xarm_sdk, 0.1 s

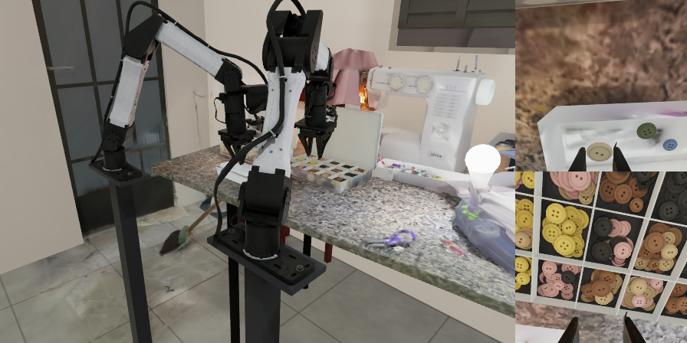R 381 -136 82, 11 2 -99, 17 -99 -1, 30. L 260 48 47, 5 -5 -100, 0 -100 5, 18. Camera -407 -710 391, 66 67 -35, 71 -70 0
right.set_servo_cartesian([381.4, -136.4, 82.3, -179.7, -6.6, 9.9])
right.set_gripper_position(273)
left.set_servo_cartesian([259.6, 47.7, 46.5, 177.1, -2.7, -0.1])
left.set_gripper_position(164)

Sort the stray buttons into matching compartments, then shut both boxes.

right.set_servo_cartesian([359.5, -129.8, 81.1, -179.0, -6.1, 8.3])
right.set_gripper_position(264)
left.set_servo_cartesian([287.4, 44.8, 88.8, 175.4, -5.7, -2.0])
left.set_gripper_position(127)
